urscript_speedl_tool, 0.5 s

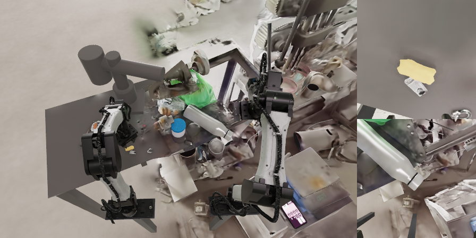R 253 638 459, -3 87 49, 100 1 4, 94. L -261 880 456, 1 100 -7, 72 4 69, 39. Camera 950, -2 83 56, 100 2 0

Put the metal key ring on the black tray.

speedl(in_tool([0.000, 0.000, 0.000, 0.00, 0.00, 0.00]), a=5) # right
rq_move(0) # right
speedl(in_tool([-0.130, 0.103, -0.012, -0.10, 0.08, -0.78]), a=5) # left
rq_move(103) # left
